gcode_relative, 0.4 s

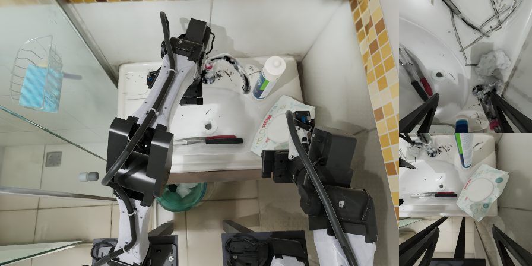R 238 -196 163, 48 1 -88, 0 -100 -1, 90. L 469 14 52, 18 -4 -98, 98 1 18, 88. Camera 136 12 769, 26 -2 -97, -4 -100 1

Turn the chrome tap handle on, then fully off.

T1 G91 G1 X0.0 Y0.0 Z0.0 A0.0 B0.0 C0.0 S89.7
T2 G91 G1 X2.2 Y-0.4 Z1.2 A-0.2 B-0.8 C0.0 S88.1
